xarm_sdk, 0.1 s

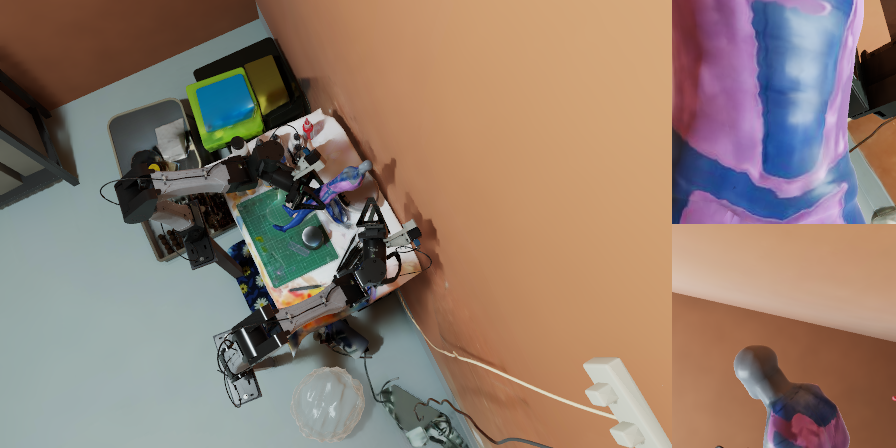R 489 10 320, 36 93 6, 22 -2 -98, 86. L 388 97 250, 69 -69 -25, -41 -64 64, 74. Camera 272 -289 1450, 10 25 -96, 93 -36 0
right.set_servo_cartesian([489.4, 10.2, 319.6, -86.3, -12.2, -21.7])
right.set_gripper_position(790)
left.set_servo_cartesian([388.0, 96.5, 249.8, 110.9, -46.5, 29.5])
left.set_gripper_position(681)

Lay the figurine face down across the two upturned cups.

right.set_servo_cartesian([467.9, 17.4, 328.1, -84.8, -12.6, -16.7])
right.set_gripper_position(793)
left.set_servo_cartesian([389.6, 101.6, 284.5, 97.4, -35.8, 40.4])
left.set_gripper_position(304)
